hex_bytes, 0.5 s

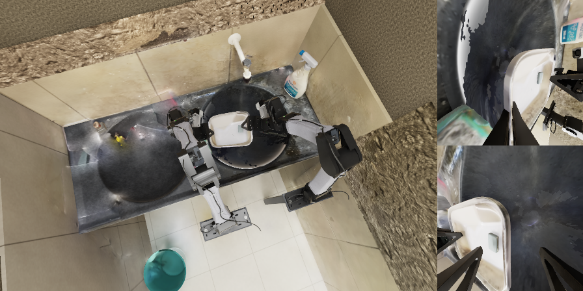R 155 996 372, -54 82 18, 84 54 5, 91. L -32 990 340, 65 71 26, 72 -69 7, 3. Camera 1025, 0 96 27, 100 0 0

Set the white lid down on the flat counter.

7FE7FD8007F37F980A0007FB80C80C8017FD806FFF
